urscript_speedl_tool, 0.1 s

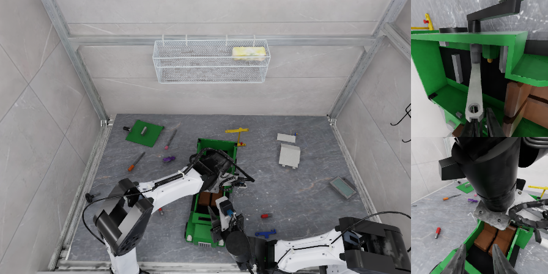R 27 730 307, -44 19 88, 89 3 45, 33. L 22 792 457, 7 83 55, -13 55 -82, 15. Camera 899, 0 78 63, 100 0 0

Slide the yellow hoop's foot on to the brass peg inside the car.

speedl(in_tool([0.000, 0.000, 0.000, 0.00, 0.00, 0.00]), a=5) # right
rq_move(168) # right
speedl(in_tool([-0.006, -0.004, -0.084, 0.00, 0.00, 0.00]), a=5) # left
rq_move(214) # left
